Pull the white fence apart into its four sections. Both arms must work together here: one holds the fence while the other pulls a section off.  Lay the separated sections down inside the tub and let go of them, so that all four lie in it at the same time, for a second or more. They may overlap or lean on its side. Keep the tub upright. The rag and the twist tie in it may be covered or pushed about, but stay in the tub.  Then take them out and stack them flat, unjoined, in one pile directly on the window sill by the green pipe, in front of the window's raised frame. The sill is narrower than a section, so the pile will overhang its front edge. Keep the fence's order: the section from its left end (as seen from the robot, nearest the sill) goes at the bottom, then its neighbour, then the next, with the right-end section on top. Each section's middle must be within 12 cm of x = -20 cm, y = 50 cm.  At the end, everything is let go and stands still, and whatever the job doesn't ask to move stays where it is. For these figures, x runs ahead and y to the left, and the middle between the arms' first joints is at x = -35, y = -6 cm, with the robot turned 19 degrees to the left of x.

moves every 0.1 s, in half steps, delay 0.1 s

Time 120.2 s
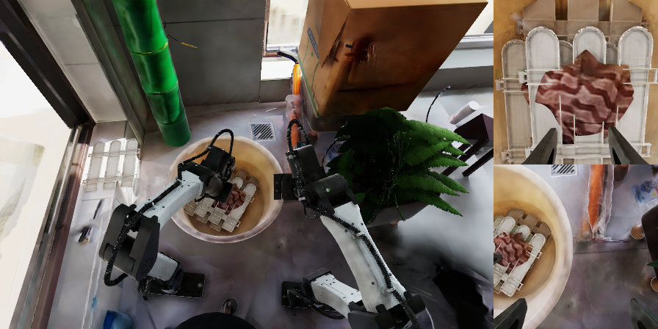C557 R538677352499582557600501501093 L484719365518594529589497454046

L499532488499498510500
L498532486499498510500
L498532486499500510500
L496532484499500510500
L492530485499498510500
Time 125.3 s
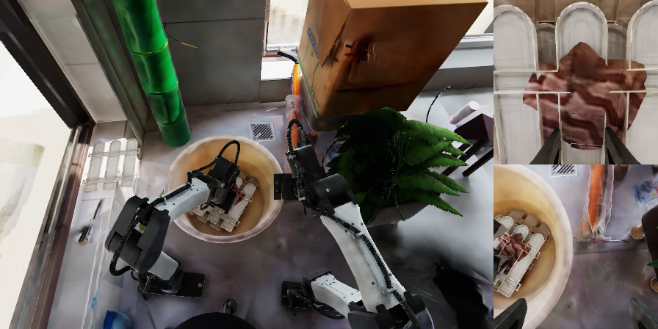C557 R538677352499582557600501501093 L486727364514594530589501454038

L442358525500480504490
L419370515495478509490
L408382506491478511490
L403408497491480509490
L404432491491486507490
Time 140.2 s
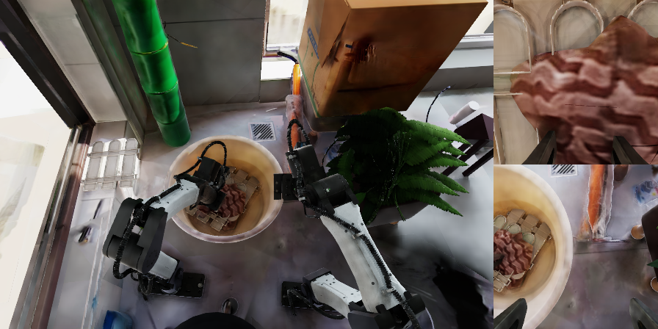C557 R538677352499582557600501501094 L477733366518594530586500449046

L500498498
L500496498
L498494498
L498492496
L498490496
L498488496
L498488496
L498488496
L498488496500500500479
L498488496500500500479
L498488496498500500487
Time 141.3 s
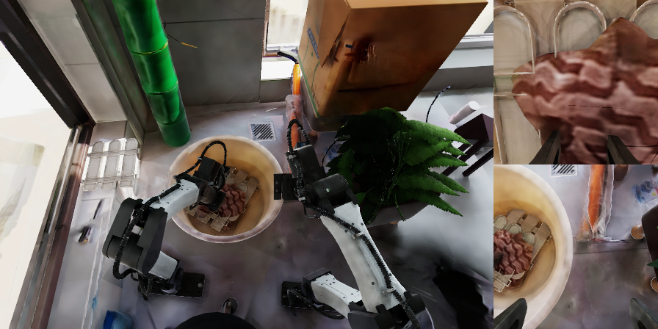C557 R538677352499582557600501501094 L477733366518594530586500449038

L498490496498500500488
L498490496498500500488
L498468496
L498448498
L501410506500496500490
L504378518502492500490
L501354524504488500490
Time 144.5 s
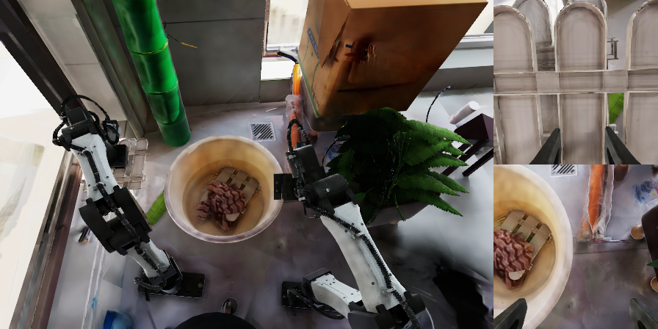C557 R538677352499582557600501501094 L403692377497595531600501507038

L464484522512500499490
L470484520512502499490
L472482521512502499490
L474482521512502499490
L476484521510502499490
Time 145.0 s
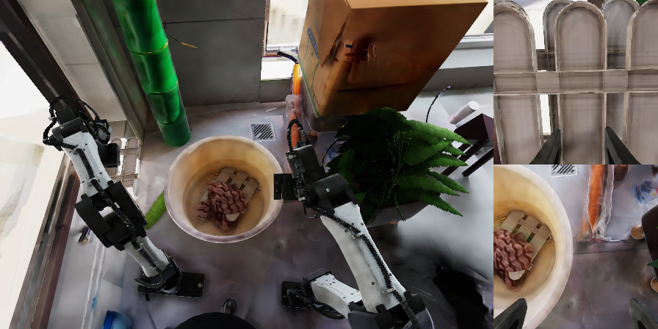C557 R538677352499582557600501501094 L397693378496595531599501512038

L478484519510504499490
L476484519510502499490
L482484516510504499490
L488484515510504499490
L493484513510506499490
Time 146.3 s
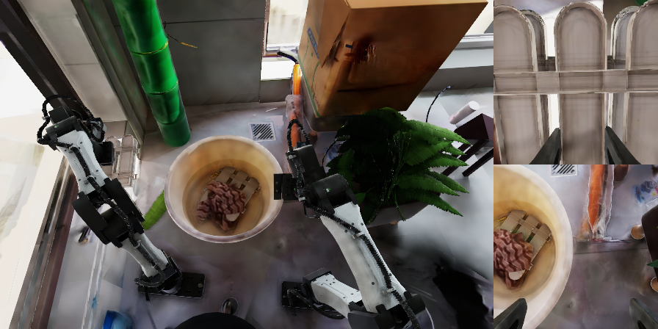C557 R538677352499582557600501501094 L393692379495594533599500513038

L495488511508504499490
L495488511506504499490
L495488511506504501490
L495490511506504501490
L497490508506504499490
L497490508506504499490
L497490508506504499490
L497490508506504499490
L497490508506504499490
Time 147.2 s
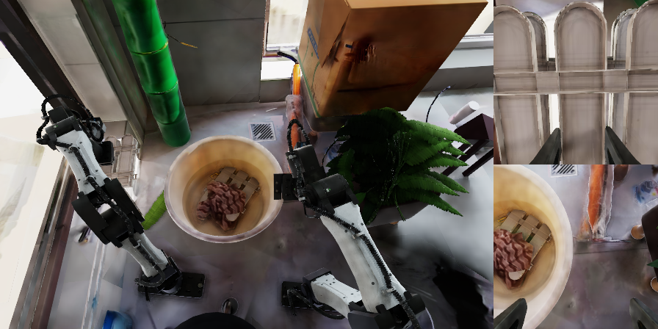C557 R538677352499582557600501501094 L393692379496594533599500513038

L497492508506504499490
L499496506
L500498504
L500500504
hold
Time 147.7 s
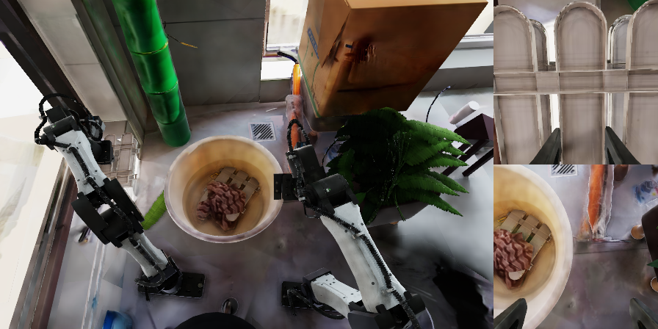C557 R538677352499582557600501501094 L393691380496593535599499511038

hold
L498510502
L500518500
L500528500
L504538496
L503534494
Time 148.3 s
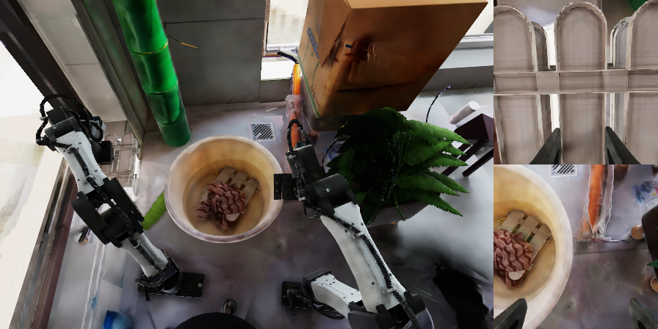C557 R538677352499582557600501501094 L392693381496593536599500511038

L504526496
L504514496
L504508496
L504504496500500502514
L505504493500500502509
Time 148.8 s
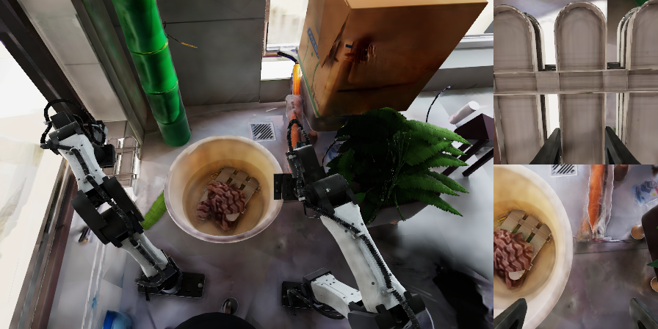C557 R538677352499582557600501501094 L392697381497593536599499511039

L507504491500500500505
L507504489
L509504489
L509504489
L509504489
L509490489
L509476489
L521456488
L533438486498502500500
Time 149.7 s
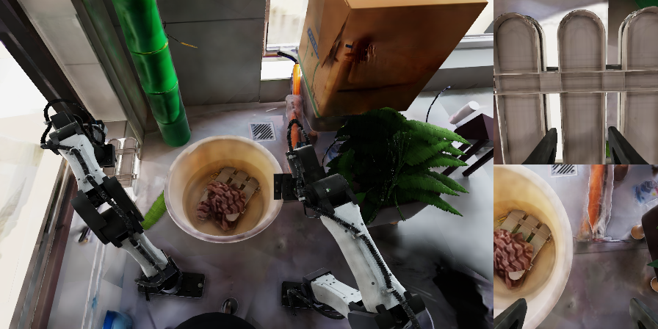C557 R538677352499582557600501501094 L392696382496593537599500511046

L560448483498508500500
L588466480496512500500
L608480476496514500500
L581492473494508499500
L573500470492504499500
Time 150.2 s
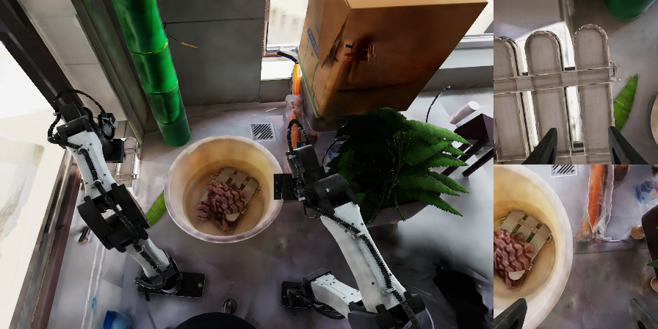C557 R538677352499582557600501501094 L403689382498592539600501502046

L571504472492504499500
L589508470490506501500
L570500476494504503500
L566498474494502503500
L566502474494502505500
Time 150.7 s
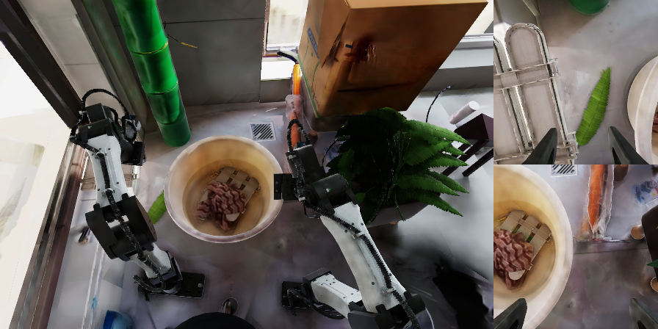C557 R538677352499582557600501501094 L418689380503593538600500492046

L579508473493504505500
L562504477494502505500
L556504480496500504500
L558508479497500506500
L576514477497504506500
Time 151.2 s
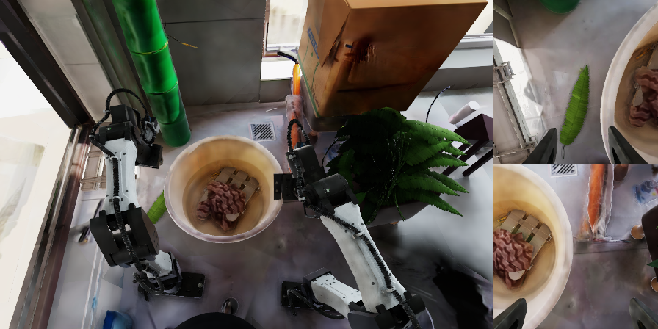C557 R538677352499582557600501501094 L432690378506593536599500484046

L557508484499502506500
L549512486501500506500
L551518488501500506500
L567528486501504506500
L549518490503502506500
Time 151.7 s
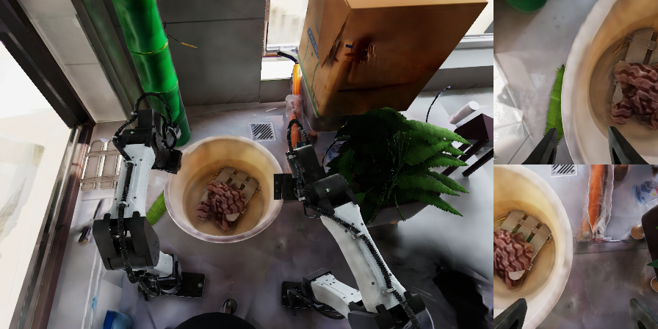C557 R538677352499582557600501501094 L447694376509594533597499475046

L542524493503500506500
L542530495505500506500
L558544493503504506500
L542532495503502506500
L538532500505500506500
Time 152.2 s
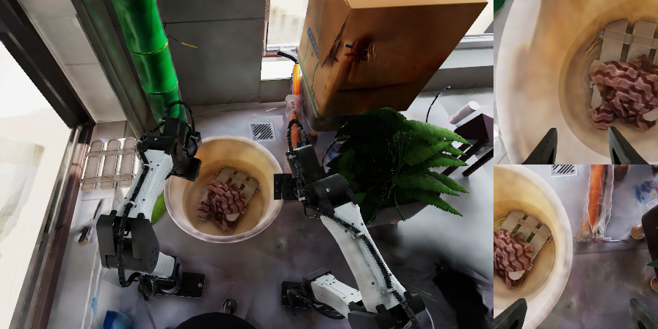C557 R538677352499582557600501501094 L460701374513595530594498465046

L538540502507500505500
L552556498503504506500
L538542498503502506500
L537544506505500506500
L539554506503500506500
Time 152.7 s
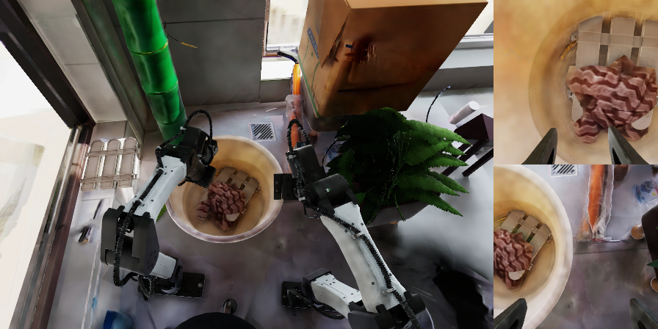C557 R538677352499582557600501501094 L471708373515594530591498458046

L553570502501504506500
L552572500499504506500
L543562505503502506500
L533550506504500504500
L525540507504498504500
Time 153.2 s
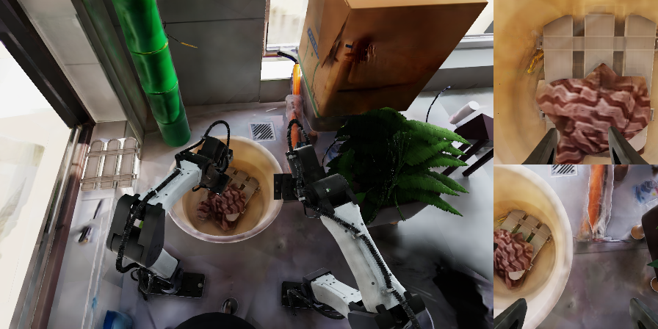C557 R538677352499582557600501501094 L482719372518594527587498451046

L519536506503498506500
L517532504501498506500
L512532499501496506500
L506530497501496506500
L504528496501496506500
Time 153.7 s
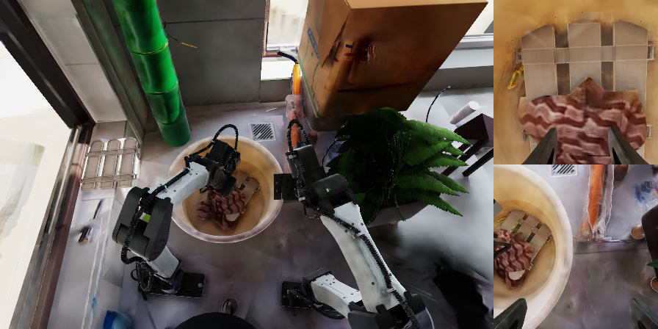C557 R538677352499582557600501501094 L487723373520594528585498448046

L504528498499496508500
L506528495499496508500
L504526496499496508500
L498520496501494508500
L492518497501494508500
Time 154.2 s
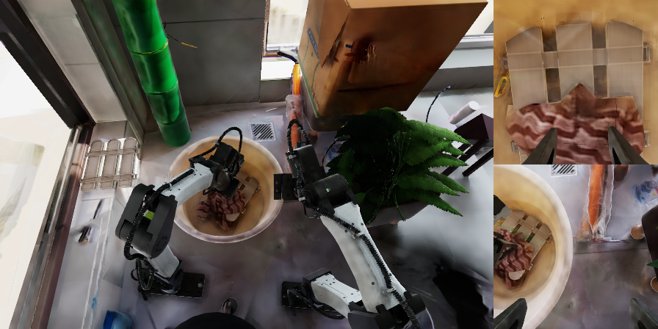C557 R538677352499582557600501501094 L489726373521594528584497446046

L489516495499492508500
L489516495499492508500
L489518495499494508500
L489516495499494508500
L489516493499494508500
L489516493499494508500
L489516493499494508500
L489518493499494508500
L489518493499494508500
L491514495499494506500
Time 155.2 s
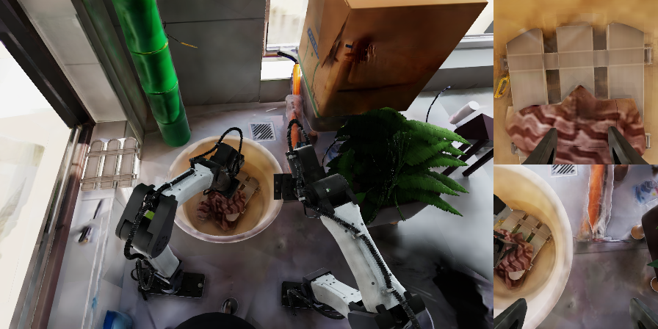C557 R538677352499582557600501501094 L489726373520594528584498446046

L492510497499494506500
L494510497499494506500
L494510497499496506500
L494510497499496506500
L494510497499496506500
L494510497499496506500
L494510497499496506500
L494510497500496504500
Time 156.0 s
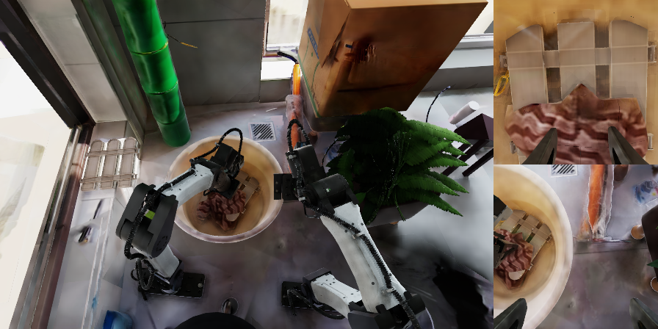C557 R538677352499582557600501501094 L489727373519594528585499447046

L494508497
L494506499
L496502500
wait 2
L498506504
L503510506
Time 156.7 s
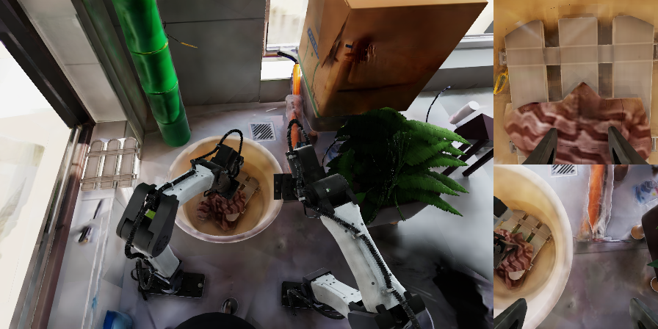C557 R538677352499582557600501501094 L489728373518594528585500448046

L505514509
L505514509
L505514506
L503512506
L502514504
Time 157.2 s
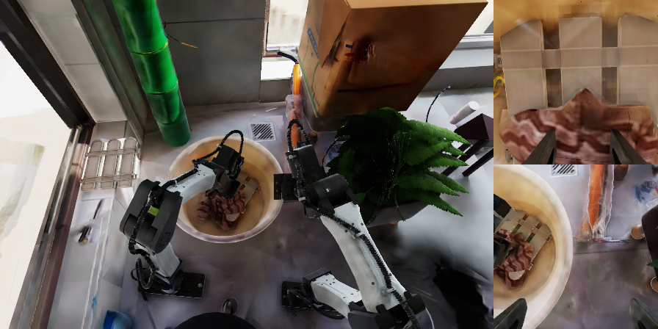C557 R538677352499582557600501501094 L489730374517594528586500448046

L500518500
L500522498
L500520500
L500518500
L500518502
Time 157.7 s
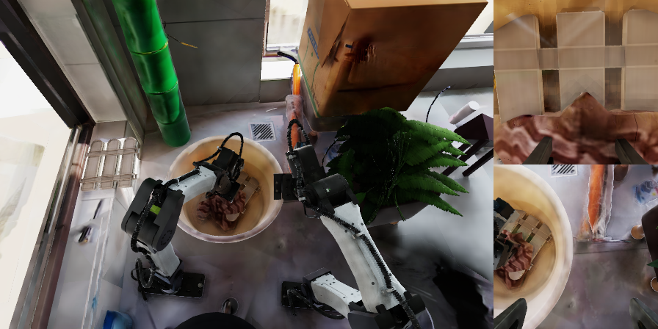C557 R538677352499582557600501501094 L489733374517594528586500449046

L500518502
L500520500
L500522500
L500522500
L500500500
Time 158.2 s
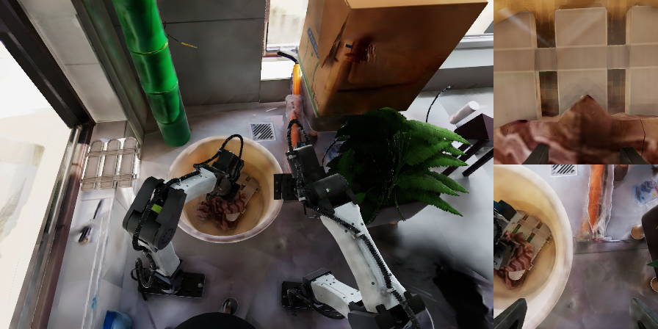C557 R538677352499582557600501501094 L489735374518594529586500449046

L500500500500500500500
hold
hold
L500504498500500500479
L500506498500500500479
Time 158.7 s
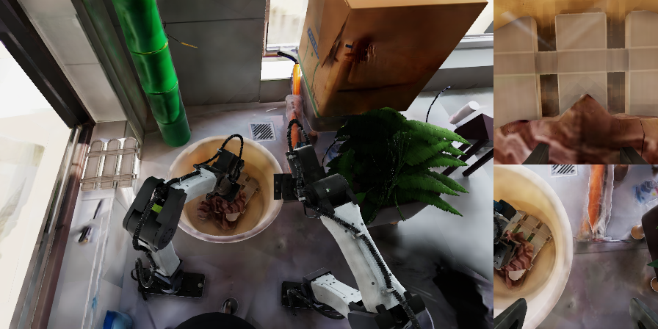C557 R538677352499582557600501501094 L489735375518594530586500448042

L498482496498500500487
L498458496498500502488
L483420490498496502488
L468384487498490502490
L450354486500484502490
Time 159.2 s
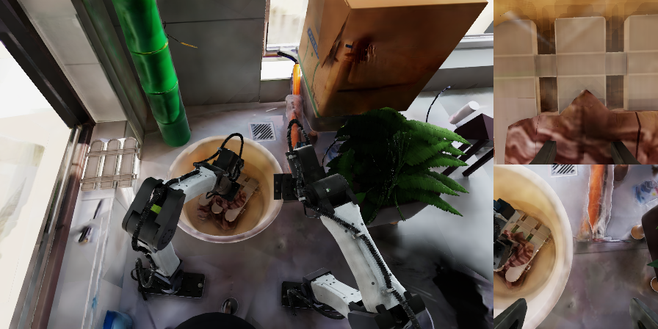C557 R538677352499582557600501501094 L489732374517594528586500449038

L436344487502480504490
L418352483499476506490
L407366474495476509490
L391382476493474507490
L379392480493474507490
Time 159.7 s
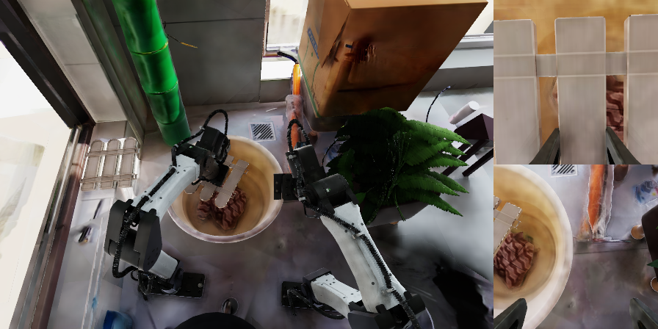C557 R538677352499582557600501501094 L478705375512593534592502461038

L383418483494478505490
L395436484496486502490
L410450484496492502490
L442458486
L447458494504500498490
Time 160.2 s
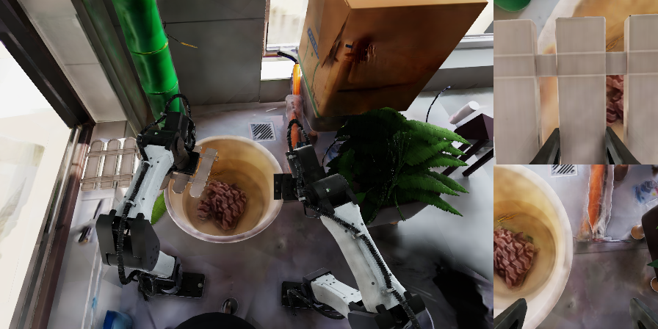C557 R538677352499582557600501501094 L455695376502595532598504480038

L441466497504500496490
L426466500506496495490
L444466502506500495490
L450472504506502495490
L446478506503502494490
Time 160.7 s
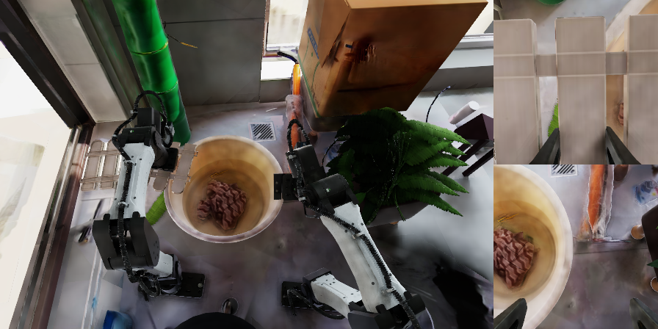C557 R538677352499582557600501501094 L440692377499594533599505488038

L431482510503498494490
L447482508503500494490
L451480508506502495490
L447480510505502493490
L431480514507498493490
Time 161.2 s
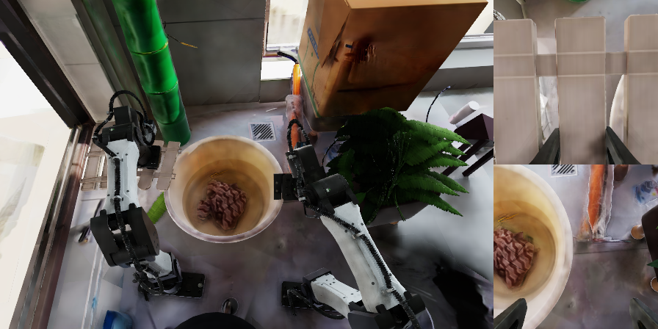C557 R538677352499582557600501501094 L427692378498594533600504495038

L445482510506498495490
L449484510507500495490
L445482514509500495490
L428480518509498495490
L445482514509500495490
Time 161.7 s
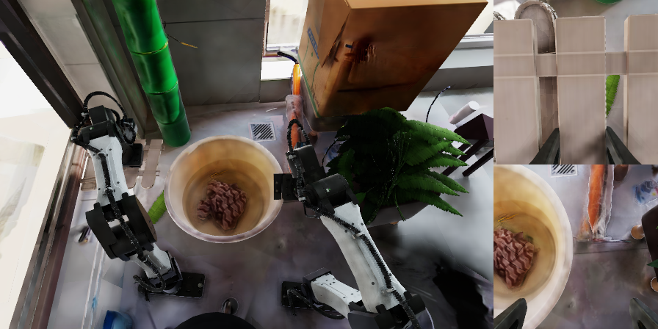C557 R538677352499582557600501501094 L413692379496594533600503503038

L453482515510502497490
L459480515510502497490
L454478519512502497490
L453480515510500497490
L465482514510502497490
